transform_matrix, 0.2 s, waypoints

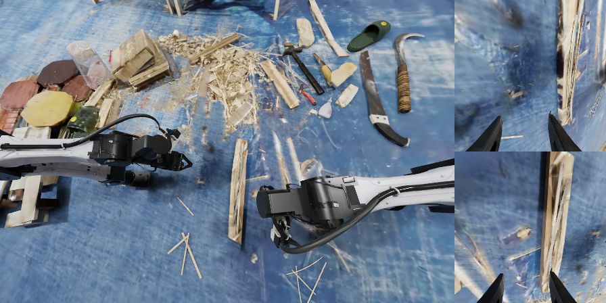R -60 -118 171, -2 21 -98, 3 98 21, 44. L 58 199 127, 8 -55 -83, -14 -83 53, 45. Camera -82 -2 722, 32 7 -94, 8 -100 -4
right matrix: -0.999 0.030 -0.025 -0.060 0.024 0.976 0.214 -0.118 0.030 0.214 -0.976 0.171; gripper: 0.044
left matrix: 0.987 -0.142 0.082 0.058 -0.075 -0.834 -0.546 0.199 0.145 0.533 -0.834 0.127; gripper: 0.045

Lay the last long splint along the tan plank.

right matrix: -0.999 0.035 -0.033 -0.064 0.027 0.973 0.230 -0.124 0.040 0.229 -0.973 0.176; gripper: 0.045
left matrix: 0.987 -0.142 0.080 0.057 -0.076 -0.834 -0.546 0.199 0.144 0.532 -0.834 0.127
